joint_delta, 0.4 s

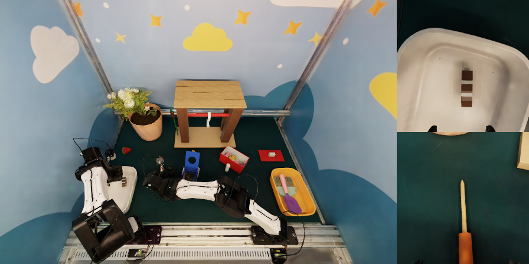R joints 74 141 109 -16 42 39, 288 229 72, 79 26 -55, 30 -95 -2, 66. L joints 36 72 52 -50 7 20, 235 442 127, 34 10 -93, 22 -98 -2, 36. Camera -105 57 884, 64 -2 -77, 0 -100 2

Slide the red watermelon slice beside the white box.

R516477627269531618524 L499549617378498649523
